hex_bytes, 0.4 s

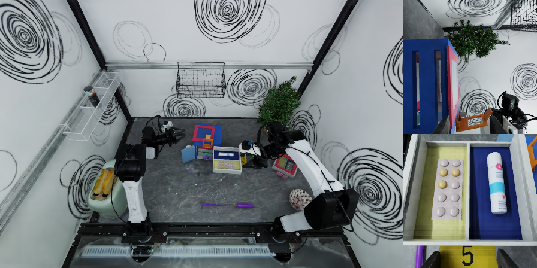R 201 661 386, -68 73 5, 7 0 100, 56. L -100 715 597, 95 -1 32, 0 -100 -2, 38. Camera 888, 0 77 64, 100 -1 0

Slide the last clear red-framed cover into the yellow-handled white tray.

80080080080080080090580875D94D8127D97DD98F
